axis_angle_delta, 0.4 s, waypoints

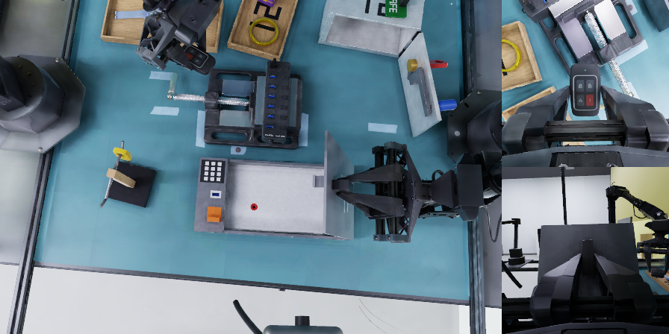R -153 -128 212, -3 94 34, 100 3 -1, 14. L 93 140 101, -19 -38 -90, -89 46 -1, 40. Camera -250 14 790, 20 1 -98, 8 -100 1

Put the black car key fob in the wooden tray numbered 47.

right position: 0.0 0.0 0.0; gripper: 0.8
left position: 7.6 3.3 -3.4; rotation: -0.01 0.01 1.00 20.4; gripper: 2.9
